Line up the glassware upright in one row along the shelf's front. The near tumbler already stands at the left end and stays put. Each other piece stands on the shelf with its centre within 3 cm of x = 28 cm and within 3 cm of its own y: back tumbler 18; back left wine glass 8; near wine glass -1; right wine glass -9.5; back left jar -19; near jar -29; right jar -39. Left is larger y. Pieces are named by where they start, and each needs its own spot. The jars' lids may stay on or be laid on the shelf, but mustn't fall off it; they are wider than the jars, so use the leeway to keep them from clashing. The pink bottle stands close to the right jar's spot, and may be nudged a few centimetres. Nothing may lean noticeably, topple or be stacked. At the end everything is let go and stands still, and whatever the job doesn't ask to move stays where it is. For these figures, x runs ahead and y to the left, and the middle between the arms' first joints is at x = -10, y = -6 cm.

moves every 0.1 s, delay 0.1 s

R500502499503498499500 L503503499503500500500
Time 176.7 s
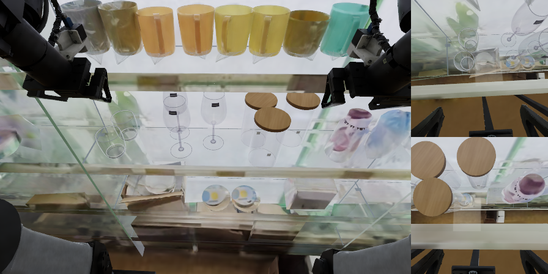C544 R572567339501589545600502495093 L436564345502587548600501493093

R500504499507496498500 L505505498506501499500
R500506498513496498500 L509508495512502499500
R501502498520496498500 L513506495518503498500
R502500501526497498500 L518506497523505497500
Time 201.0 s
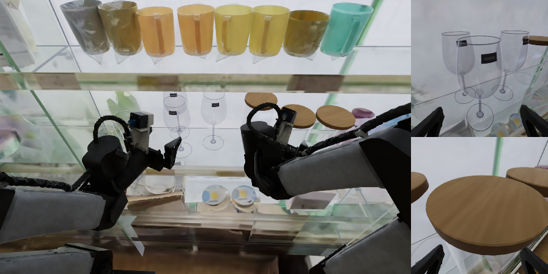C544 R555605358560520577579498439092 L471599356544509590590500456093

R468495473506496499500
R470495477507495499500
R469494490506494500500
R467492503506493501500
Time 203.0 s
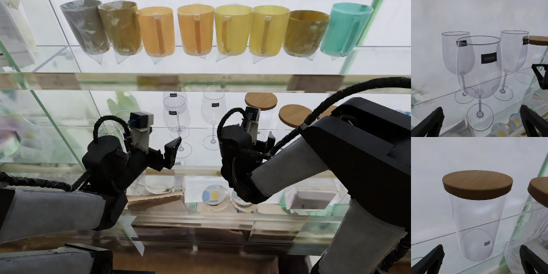C544 R534606366541514590591497459092 L471599356544509590590500456093

R495491505503499503500
R495492505503499503500
R495492505503499503500
R496493504503499502500
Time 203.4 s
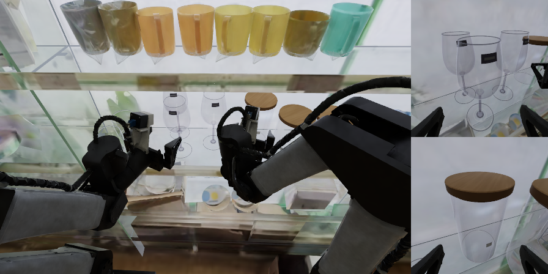C544 R533605367540513591592498460092 L471599356544509590590500456093

R497496502
R499498501
hold
hold
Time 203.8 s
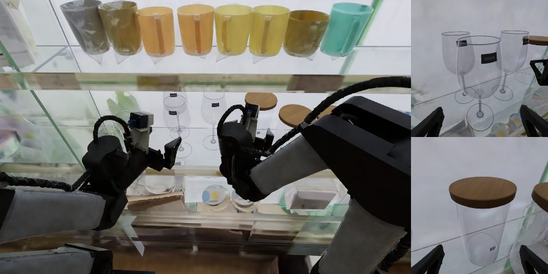C544 R533603368539512591592501460092 L471599356544509590590500456093

hold
R503500507 L503500506
R507500514 L506499513
R510499522499502500500 L509498521
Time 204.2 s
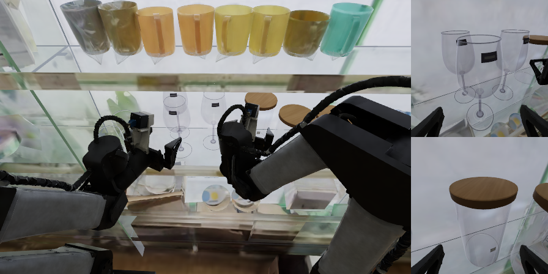C544 R533603369539512591592501460092 L471600357544510589590500456093

R511499526499503500500 L511492526
R509499526499504500500 L511490528504499499500
R509503524498505499500 L512490528504499499500
R509506520497506498500 L510491525504499499500
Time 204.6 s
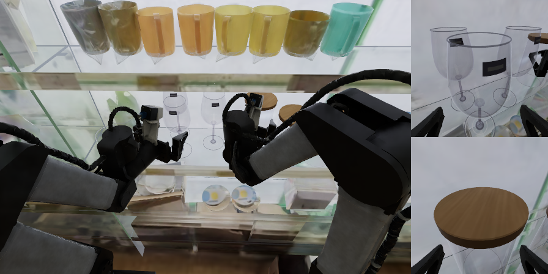C544 R537602378544511589590503456092 L475601365544512589589499455093

R510507518496507498500 L509491521504499499500
R509506513496506498500 L506492516503499499500
R509505509497505498500 L505493512503499499500
R506506503497504499500 L503494508
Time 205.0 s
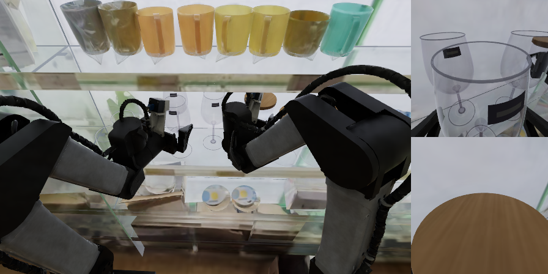C544 R539602384548511587587502451092 L478600371544510589590500455093

R505506500497503499500 L502496505
R504505498498502499483 L501496503502499499475
R503504497498502499483 L500496502502499499475
R503504497498502499488 L501496502501499499486
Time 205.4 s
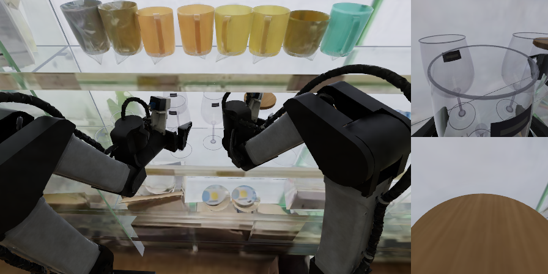C544 R540602385550512586587501450088 L479600372544510589590500456079

R503504497499502499488 L501496502501499499493
R503504498498502499488 L500496502501500499493
R503504498 L500496502501500499492
R502500497499501500490 L500492501
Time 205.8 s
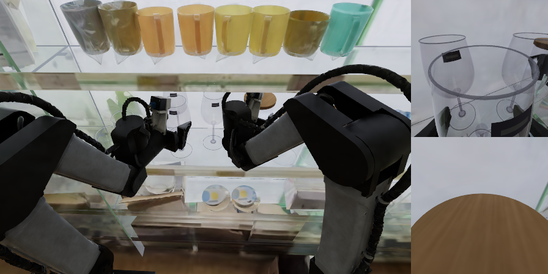C544 R540602385550512586586501450088 L479599372543509590590500456077

R501496497500501500490 L500488500503500499490
R499492496501501501490 L499484499503500499490
R498487495 L498480497503500499490
R495487489501498501490 L496480497503502499490
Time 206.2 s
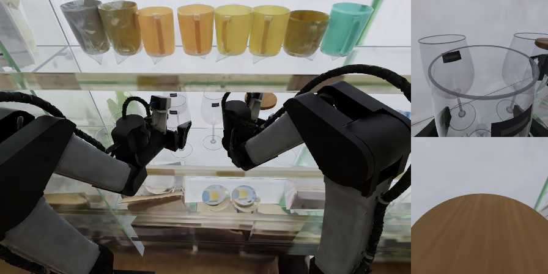C544 R541602385551512585585501448088 L479599372543510589590500456077

R492488483502496501490 L493482496504504499490
R488489475502495501490 L490488496503507500490
R485489471503494502490 L489492495502509500490
R487489478503495502490 L495492494502509500490
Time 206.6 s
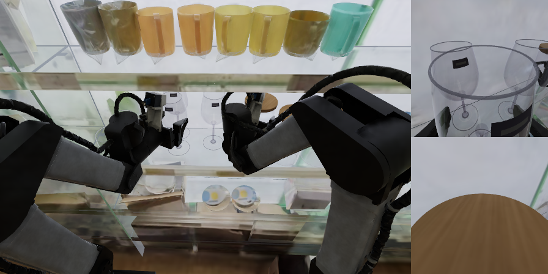C544 R540602380550513586586500450088 L476597372544509589590499455077

R490489480503500502490 L498491492503511501490
R492489482503504502490 L499491492503512501490
R492490481503506502490 L496490493504511501490
R495490484503505502490 L498489494504509501490
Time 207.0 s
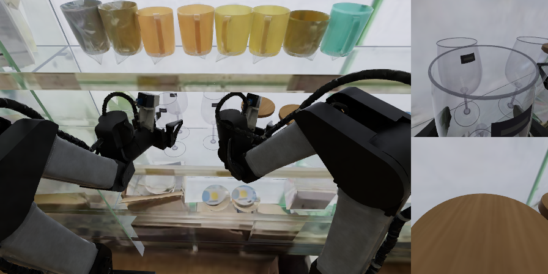C544 R536602374551513585586499449088 L472598372551510586586497449077

R499490488502507502490 L499489494505510502490
R500490491502508502490 L498490495504510502490
R500490492501509501490 L495491496504510502490
R500490493502508501490 L497492496504509502490
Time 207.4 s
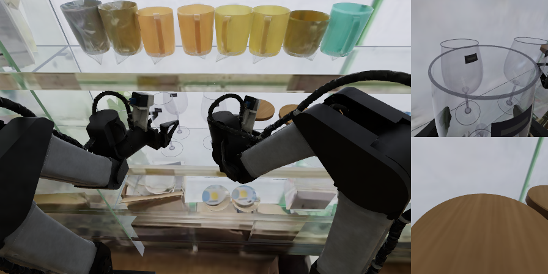C544 R536602372556513582583500444088 L470597371555509583583498445076

R501491493502509501490 L498495495503510502490
R502491493503511502490 L498497495502510502490
R501492495503510502490 L498498496502508502490
R500492496504507502490 L500498496502507502490
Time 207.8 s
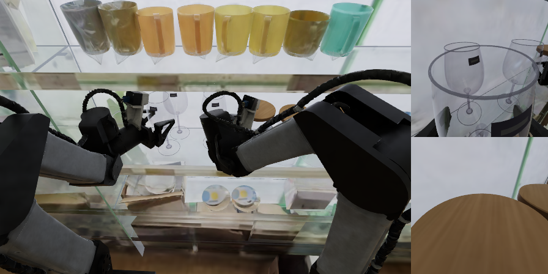C544 R536602370562514577578498437088 L468595371560508580580498440076

R500492495504505501490 L503499496502505502490
R500492496504503501490 L502498497502504502490
R498492497503502501490 L501498498502503502490
R497492498503501501490 L501498498502503502490
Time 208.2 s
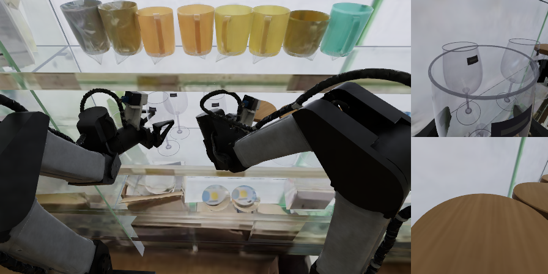C544 R537602370565514574575499434088 L468596370562508578578499438076

R497492499503501501490 L501498499
R498492500503501501490
R499492500503501501490
R500492500503501501490
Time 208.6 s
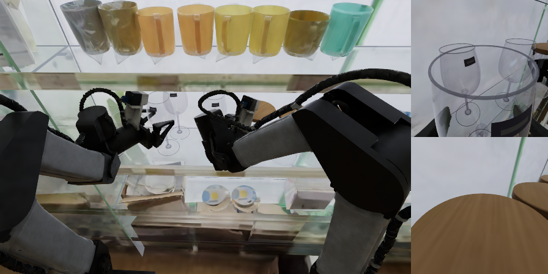C544 R536602369565514574575498434088 L469595370564508576577501436076

R500493500503501501490
R500494501503501502490
R500494501503500502490
R500495501503500502490
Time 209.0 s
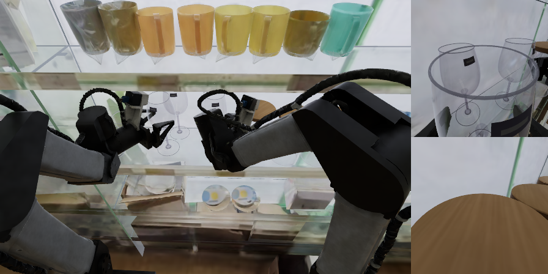C544 R536601369566513574575499433088 L469595370564508576576501436076

R500497500
hold
hold
hold
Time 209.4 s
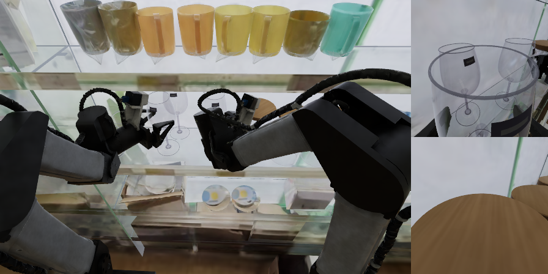C544 R536600370566512574574503433088 L469595370564508576576501436076

hold
hold
R503504500499500498490
R505508501498500498490
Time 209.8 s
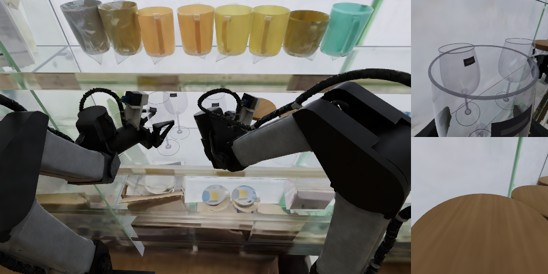C544 R536600370566512574574503433088 L469595370564508576576501436076

R505511501498500497490
R505514502497500497490
R503513502497499498490
R503513502496500498490
